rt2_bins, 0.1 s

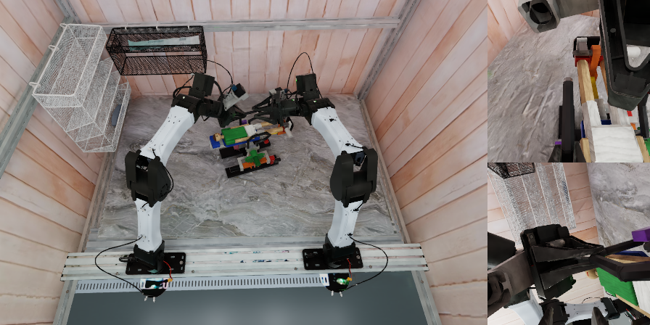R 438 -55 273, 9 96 -25, -24 -22 -95, 30. L 459 -7 234, 22 -81 -55, -96 -27 1, 9. Camera -148 -5 966, 49 0 -87, -2 -100 -1

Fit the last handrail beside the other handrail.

0 128 128 128 128 128 128 171 128 128 128 128 128 128 255
